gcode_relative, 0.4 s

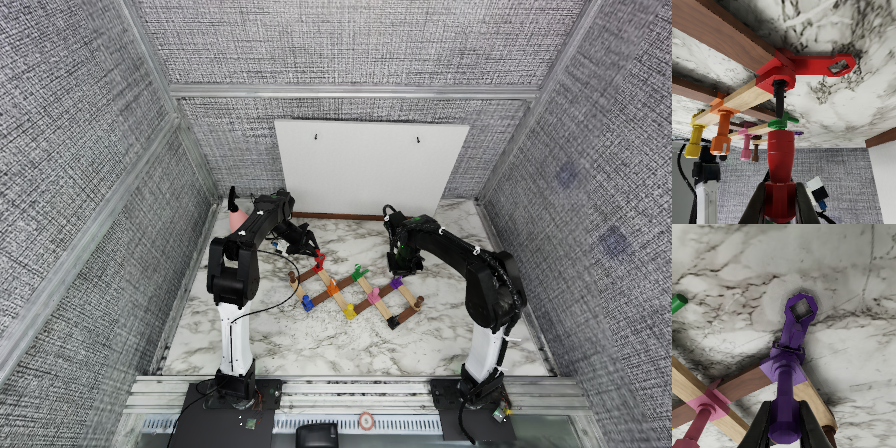R 328 -151 76, 0 0 -100, 5 -100 0, 19. L 388 125 119, -12 -65 -75, 98 -18 0, 19. Camera -124 59 886, 64 0 -77, 0 -100 0

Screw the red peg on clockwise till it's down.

T1 G91 G1 X0.0 Y0.0 Z0.0 A0.0 B0.0 C0.0 S0.0
T2 G91 G1 X-2.0 Y0.0 Z-10.3 A0.0 B0.1 C0.0 S5.4
